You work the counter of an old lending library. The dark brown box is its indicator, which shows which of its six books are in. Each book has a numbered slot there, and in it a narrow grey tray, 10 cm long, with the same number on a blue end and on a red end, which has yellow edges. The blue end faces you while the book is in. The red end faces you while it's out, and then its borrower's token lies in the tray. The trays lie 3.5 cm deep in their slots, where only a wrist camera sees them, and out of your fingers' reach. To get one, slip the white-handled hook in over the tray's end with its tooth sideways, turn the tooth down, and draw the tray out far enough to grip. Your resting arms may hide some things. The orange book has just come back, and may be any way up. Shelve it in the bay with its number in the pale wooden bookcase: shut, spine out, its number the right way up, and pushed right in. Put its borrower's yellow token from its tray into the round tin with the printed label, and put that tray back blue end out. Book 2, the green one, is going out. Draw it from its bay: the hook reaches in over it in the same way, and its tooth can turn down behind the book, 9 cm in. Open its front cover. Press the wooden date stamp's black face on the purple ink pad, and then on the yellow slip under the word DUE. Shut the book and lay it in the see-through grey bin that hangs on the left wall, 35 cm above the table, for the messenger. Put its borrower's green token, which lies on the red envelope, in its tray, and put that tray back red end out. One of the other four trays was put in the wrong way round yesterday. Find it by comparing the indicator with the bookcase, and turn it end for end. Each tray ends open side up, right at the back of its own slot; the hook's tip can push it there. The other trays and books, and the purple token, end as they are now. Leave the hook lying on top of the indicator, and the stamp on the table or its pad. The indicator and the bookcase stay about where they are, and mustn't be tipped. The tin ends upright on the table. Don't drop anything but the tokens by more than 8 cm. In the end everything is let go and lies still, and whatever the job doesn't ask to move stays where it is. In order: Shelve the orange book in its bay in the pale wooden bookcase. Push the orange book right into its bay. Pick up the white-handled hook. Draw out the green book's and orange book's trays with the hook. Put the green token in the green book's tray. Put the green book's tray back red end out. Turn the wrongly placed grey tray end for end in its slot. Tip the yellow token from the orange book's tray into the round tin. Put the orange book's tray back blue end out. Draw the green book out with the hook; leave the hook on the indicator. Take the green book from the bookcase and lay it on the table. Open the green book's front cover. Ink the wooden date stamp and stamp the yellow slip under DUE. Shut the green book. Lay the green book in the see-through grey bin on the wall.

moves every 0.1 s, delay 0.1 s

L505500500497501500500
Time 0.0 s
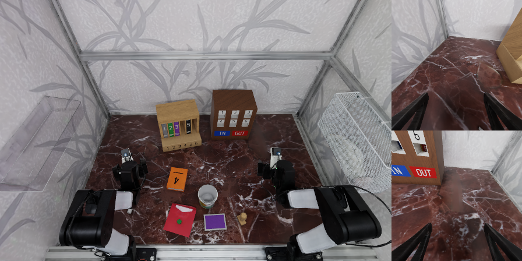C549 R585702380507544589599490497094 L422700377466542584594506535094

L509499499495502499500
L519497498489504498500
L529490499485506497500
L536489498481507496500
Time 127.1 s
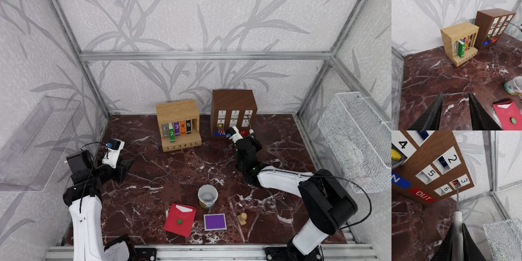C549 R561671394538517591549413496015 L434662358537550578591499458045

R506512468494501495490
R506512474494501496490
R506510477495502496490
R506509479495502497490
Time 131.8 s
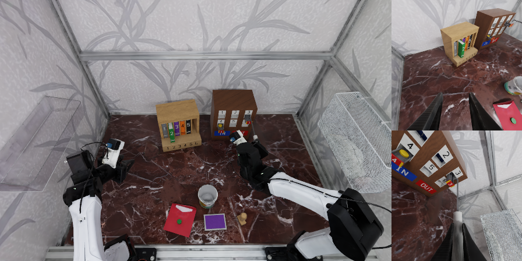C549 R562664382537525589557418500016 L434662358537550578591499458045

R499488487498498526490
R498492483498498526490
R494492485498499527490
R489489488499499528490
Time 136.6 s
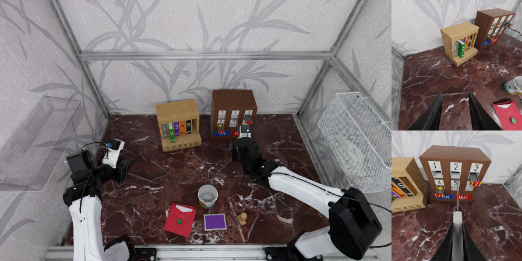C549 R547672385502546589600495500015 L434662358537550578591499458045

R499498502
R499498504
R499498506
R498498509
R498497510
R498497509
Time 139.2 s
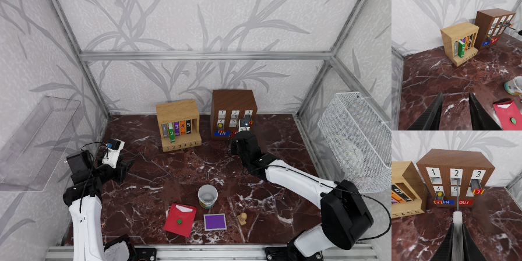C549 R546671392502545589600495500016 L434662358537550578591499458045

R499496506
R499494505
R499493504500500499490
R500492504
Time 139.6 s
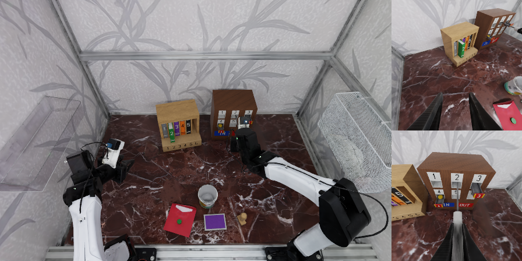C549 R546669394501545589600495501015 L434662358537550578591499458045

R500491504
R500490505
R500489507
R500488509
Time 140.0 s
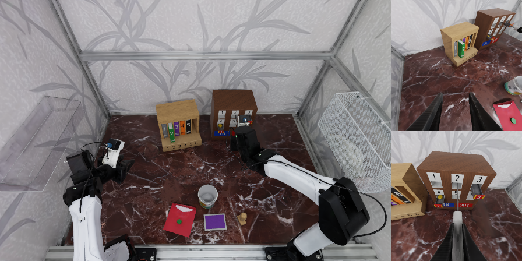C549 R546669395502546589600494501015 L434662358537550578591499458045

R500487510
R500489510
R500491511
R500493511503500501490
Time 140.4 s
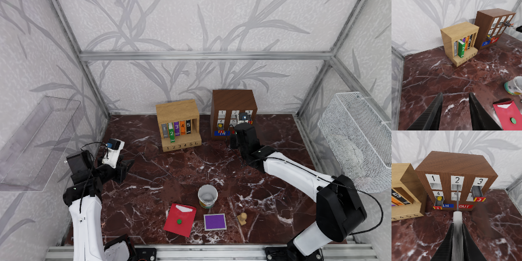C549 R546668397502547588600493501015 L434662358537550578591499458045

R499494512503500501490
R499495510503500501490
R498497509503500501490
R498499508
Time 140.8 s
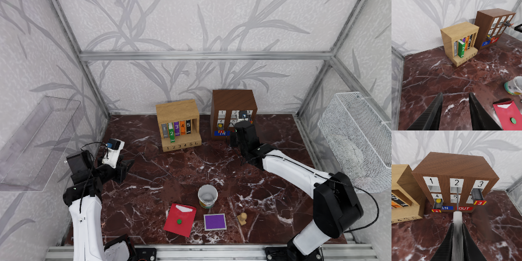C549 R546669400502547588600493501015 L434662358537550578591499458045

R498500508
R499500506
R499500504
R499499502
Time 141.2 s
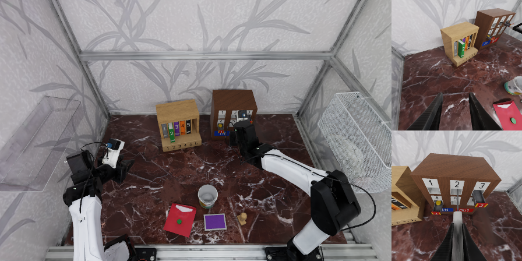C549 R546669401502546589600493501015 L434662358537550578591499458045

hold
hold
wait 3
R499499501501500498490
R499500500500500495490
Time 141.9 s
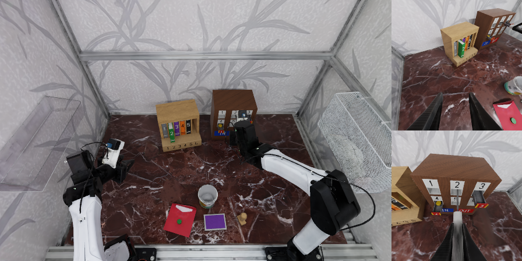C549 R546669402502545589600493501015 L434662358537550578591499458045

R500500500500500488490
R501501499500501482490
R503501499501502476490
R502502497500502473490
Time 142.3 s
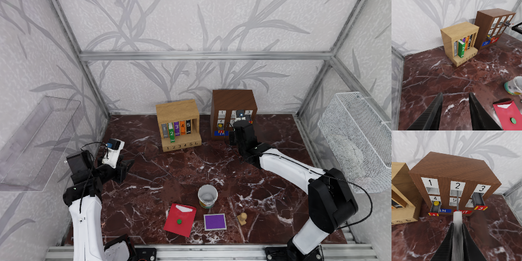C549 R546669402507544589598481502015 L434662358537550578591499458045

R503502497500502471490
R504502497500503471490
R505502496500503470490
R505502496500503470490
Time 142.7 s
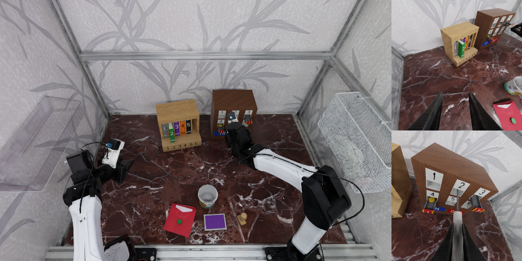C549 R545670402516541590591459502015 L434662358537550578591499458045

R505502496500503469490
R505503496500503469490
R505503496500503469490
R505504495499503469490
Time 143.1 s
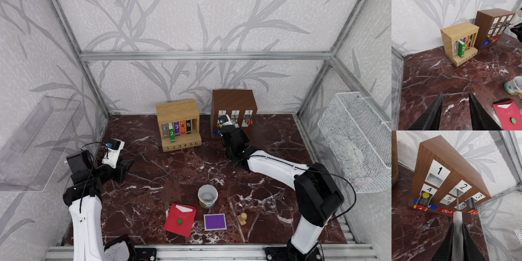C549 R545670403528532590574433501016 L434662358537550578591499458045

R506505493499503470490
R506508491499503471490
R505511484499503476490
R505512478499503480490
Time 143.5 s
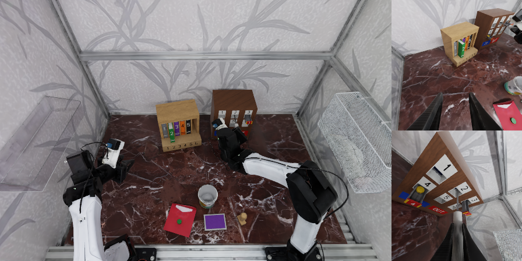C549 R545670402536523591555417500015 L434662358537550578591499458045

R504513469498502486490
R505514463497502491490
R506512460496502493490
R506511461495501494490
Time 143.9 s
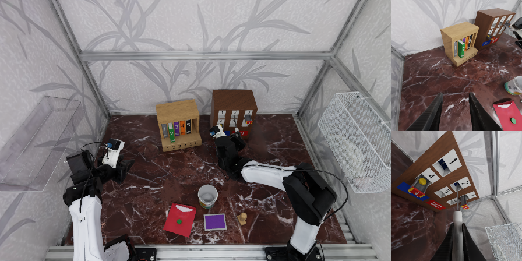C549 R545671396538518591549413496015 L434662358537550578591499458045

R507510466495501494490
R508510474495502495490
R508509477495502495490
R507507479495502496490
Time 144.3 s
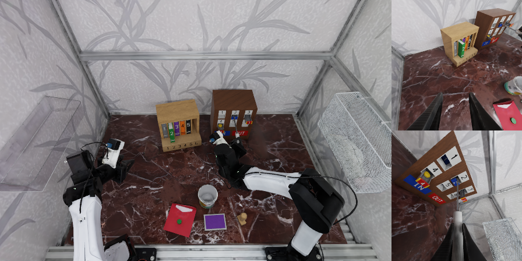C549 R544671388538518591548412497015 L434662358537550578591499458045

R508506478495501496490
R508505479496501496490
R508504480496501496490
R508501483497502497490
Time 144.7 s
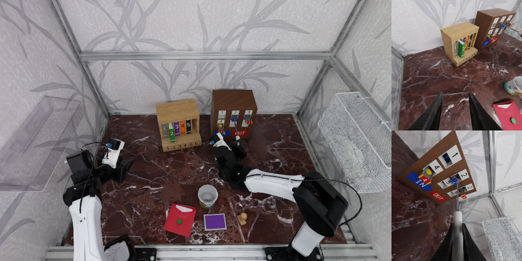C549 R544671385538519590547412498015 L434662358537550578591499458045

R508499484497502497490
R508499486498502497490
R507500488498502498490
R507501489498502498490
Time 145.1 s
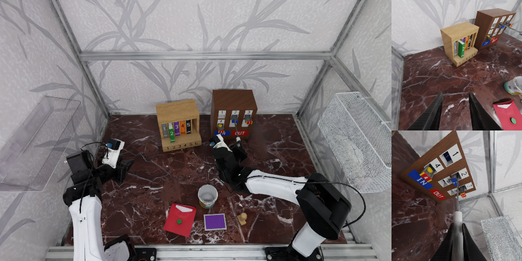C549 R544671384538519590546411499015 L434662358537550578591499458045

R507501490498502498490
R507500490
R507500491
R506500491
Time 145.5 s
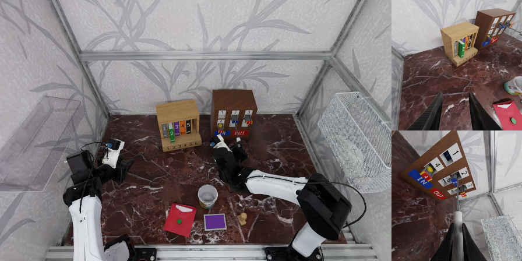C549 R545671383539520590546411500015 L434662358537550578591499458045

R506500491
R506500491499501498490
R506500491499501497490
R506500491499501497490
R506500491499501498490
R506500491
R506500491
R506500491
R506500491
R506500492
R505502494
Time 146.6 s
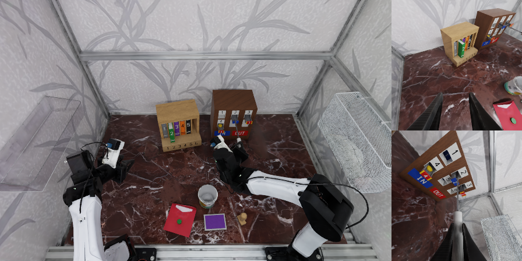C549 R545670382539520590546411500015 L434662358537550578591499458045

R503503497
R502503498
R502502498
R502502498
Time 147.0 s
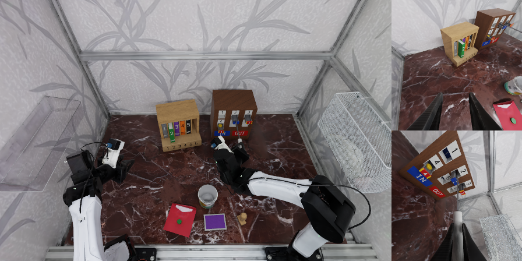C549 R546671381539520590545411500015 L434662358537550578591499458045

R502502498
R502502498
R502502499
R501500500
R501498501
R500493504500501503490
R500487506500500506490
R499478508500500512490
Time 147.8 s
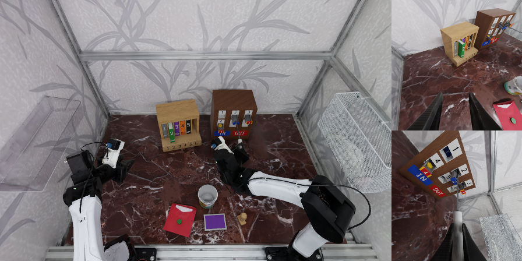C549 R546671381539521589545411501016 L434662358537550578591499458045

R498472507500499518490
R498472504500499523490
R500476499499499525490
R499486490498499525490
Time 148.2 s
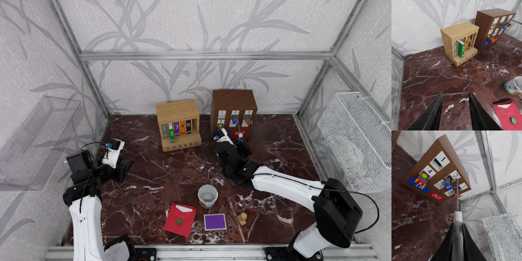C549 R546661382535526590561421499016 L434662358537550578591499458045

R499492484497499526490
R499497483497499524490
R498498484498499522490
R496499489499499516490
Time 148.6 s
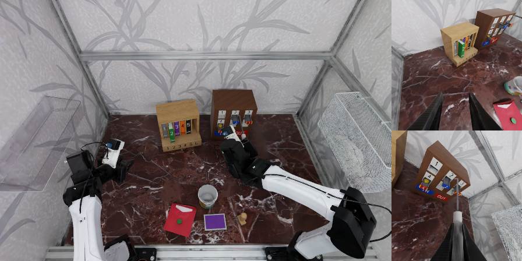C549 R547658377529534589578437499016 L434662358537550578591499458045

R495501493498499511490
R497511496498499509490
R498520497498498508490
R501532495498498510490
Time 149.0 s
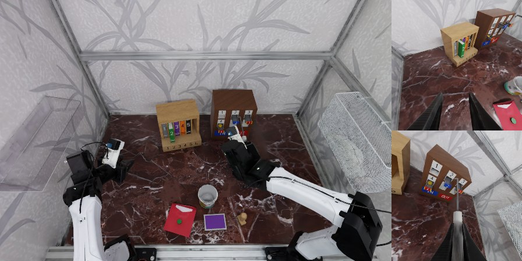C549 R547660375526537589583444500015 L434662358537550578591499458045

R503539495498499513490
R502538496499499515490
R502536497501499517490
R503535498502500518490
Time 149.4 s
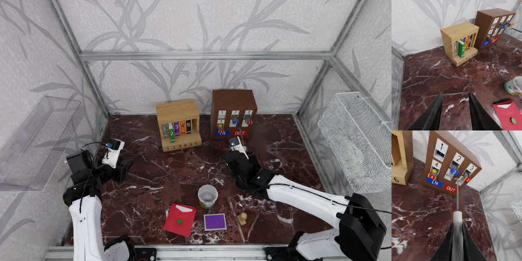C549 R550674371522543588587450503016 L434662358537550578591499458045

R503536498502500519490
R499522502502500516490
R497522507502500517490
R496525511503500519490
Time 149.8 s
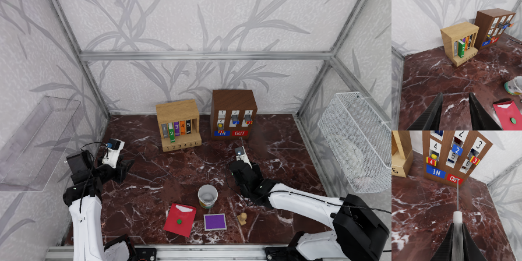C549 R553684369518546587591460502015 L434662358537550578591499458045

R498536511501500519490
R498544514500499518490
R495543518500498519490
R494537520502498520490
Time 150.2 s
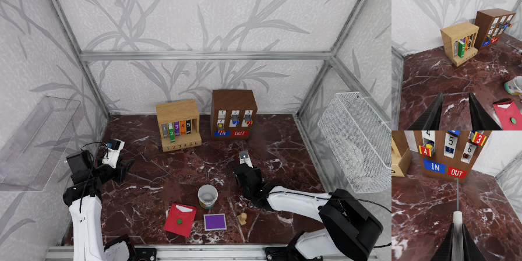C549 R555698371513550585597474500016 L434662358537550578591499458045

R491521516503498516490
R490515513504497514490
R491513512504497512490
R494519509502498510490
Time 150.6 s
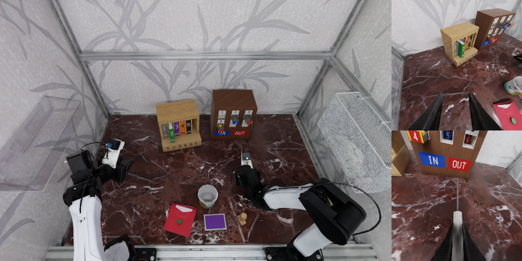C549 R555705374507550586599486500015 L434662358537550578591499458045

R497521507501499508490
R496512506501498506490
R496509506502498505490
R496508505502499504490
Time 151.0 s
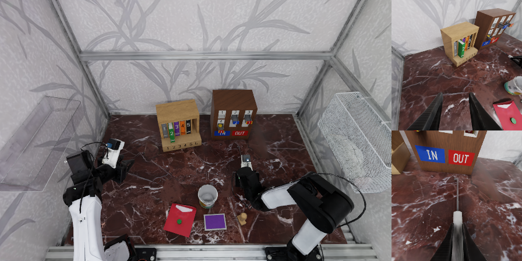C549 R555710375504550586600491500015 L434662358537550578591499458045

R497512503501499503490
R498514502
R498513502
R498511502
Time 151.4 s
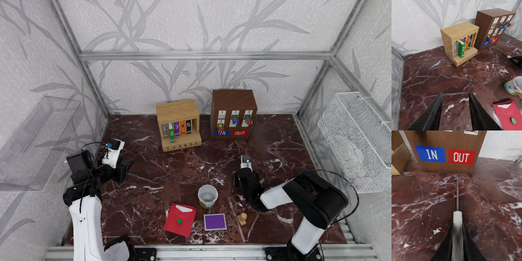C549 R554713375504550587600491500015 L434662358537550578591499458045

R498511502
R498509502
R498508501
R499506501
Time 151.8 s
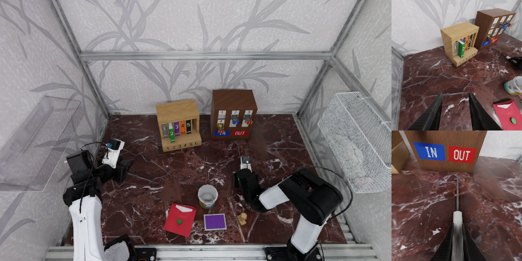C549 R554714376504549587600492500015 L434662358537550578591499458045

R499506501
R499506501
R499507501
R499507500
R499507501
R499507500
R499507500
R499507500
R499507500
R499507500
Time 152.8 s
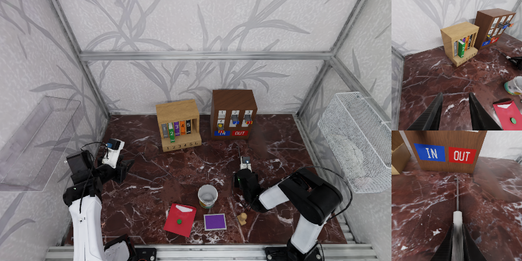C549 R554714376503549587600492500016 L434662358537550578591499458045

R500506500
R500504501
hold
hold
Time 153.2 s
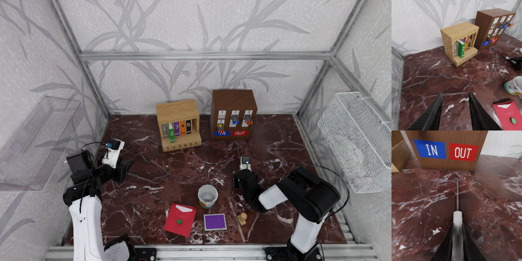C549 R554715376503550587600493501015 L434662358537550578591499458045

hold
hold
R500500501500500500530
R500500500500500500530
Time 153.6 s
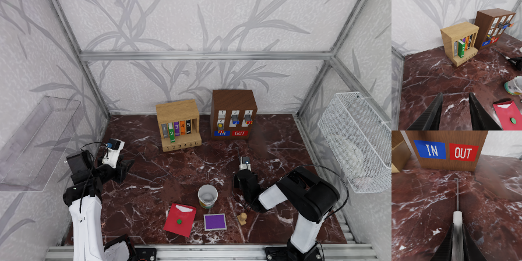C549 R554715376502549587600493501020 L434662358537550578591499458045

R500500500499500500524
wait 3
R500496497
R500491495
R498478488
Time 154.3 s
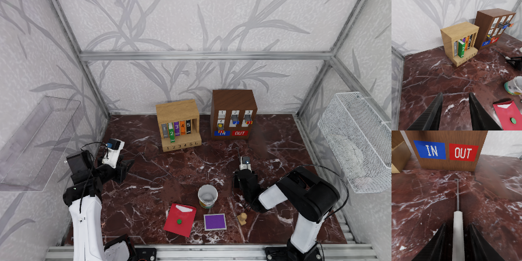C549 R554715375502550586600494501044 L434662358537550578591499458045

R497467482500499499500
R488461473498496499500
R482464465496494497500
R474470458492491494500
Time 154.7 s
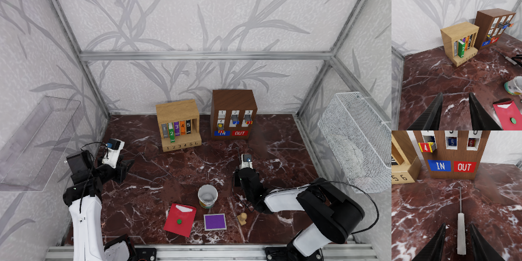C549 R549701370496548588600497506044 L434662358537550578591499458045

R469472457490490493500
R466470457490489493500
R467469456490489493500
R469470455491489493500
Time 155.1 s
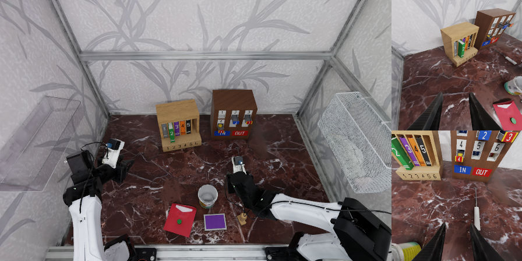C549 R534689357483553583597497522044 L434662358537550578591499458045

R469469455491489493500
R473477459492490493500
R477484464493491493500
R483492470495493493500
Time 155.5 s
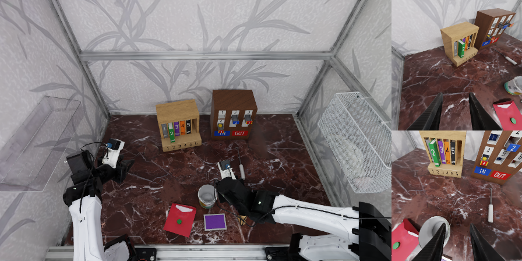C549 R521679344471560575593497537044 L434662358537550578591499458045

R482504471495493494500
R478511471495492495500
R475514472496492496500
R472514472496491497500
